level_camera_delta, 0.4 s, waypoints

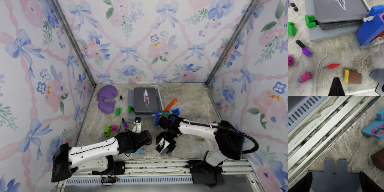R 119 835 223, -33 87 -36, -73 1 69, 79. L -40 741 297, 11 71 69, 99 1 -16, 0. Camera 900, 0 78 62, 100 0 0

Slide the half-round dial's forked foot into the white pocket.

R496554491499507500501 L500500500500500500500
